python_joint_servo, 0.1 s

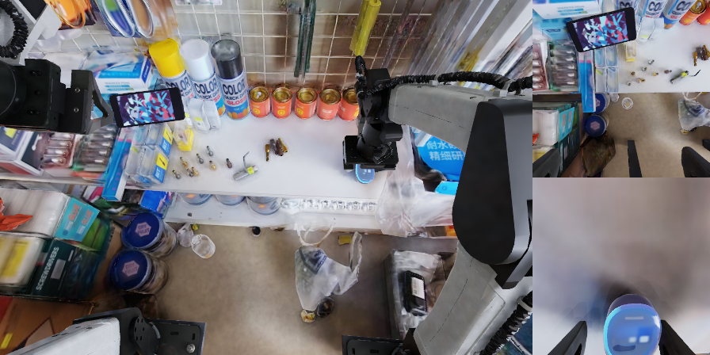R joints 8 118 80 -49 5 8, 386 -188 15, 7 -7 -99, 0 -100 7, 57. L joints 12 77 98 -85 5 12, 271 273 313, 45 1 -89, 0 -100 -1, 94. Camera 57 -7 575, 46 7 -89, 7 -100 -4
right.servo_j([0.140, 2.060, 1.398, -0.850, 0.084, 0.136])
right.gripper.move(0.057)
left.servo_j([0.215, 1.346, 1.719, -1.481, 0.092, 0.202])
left.gripper.move(0.094)

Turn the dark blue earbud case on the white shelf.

right.servo_j([0.127, 2.063, 1.389, -0.852, 0.081, 0.114])
right.gripper.move(0.056)
